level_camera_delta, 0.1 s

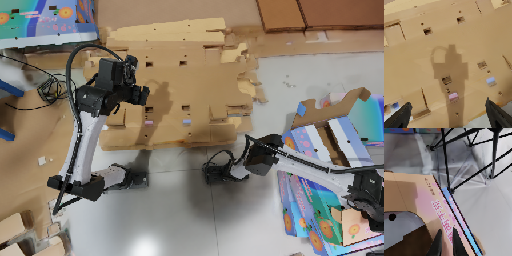R 595 676 -29, 69 64 -33, -25 -22 -94, 11. L -185 684 414, 20 78 59, 95 -1 -31, 90. Camera 1017, 3 93 36, 100 -3 0

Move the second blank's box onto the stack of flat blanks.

R497482518476485498507 L500500500500500500501
